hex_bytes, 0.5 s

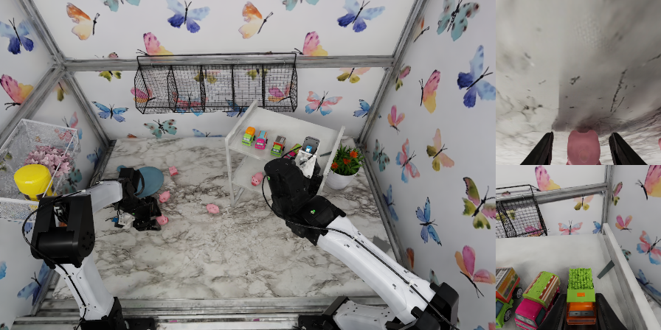R 155 537 456, 41 20 89, 90 4 -43, 26. L -325 876 460, 35 94 7, -19 0 98, 53. Camera 893, 0 77 63, 100 0 0

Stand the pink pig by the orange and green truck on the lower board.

7F78088037FC80E7F98CF8027FC80C80A7FE7FDC45
